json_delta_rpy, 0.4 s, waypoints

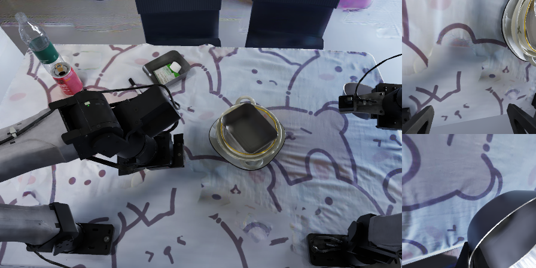R 312 -399 117, 30 -2 -95, 95 -6 30, 5. L 150 107 167, 16 -23 -96, 7 -97 24, 91. Camera -77 -1 737, 46 4 -89, 5 -100 -2

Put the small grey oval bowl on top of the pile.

{"right": {"position": {"x": -2.1, "y": 1.9, "z": 4.0}, "rotation": {"roll": -0.1, "pitch": -0.3, "yaw": -0.8}, "grip": 0.00}, "left": {"position": {"x": -0.7, "y": -0.9, "z": 0.2}, "rotation": {"roll": -0.1, "pitch": 0.0, "yaw": 0.5}, "grip": 1.00}}
